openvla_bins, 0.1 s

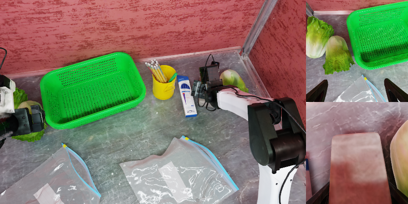R 231 -54 900, 15 -15 98, 97 19 -12, 83. L -362 42 592, -10 -13 99, 99 -14 8, 92. Camera 750, 0 -53 -85

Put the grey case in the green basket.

128 127 128 129 129 128 116 128 128 128 128 128 128 254
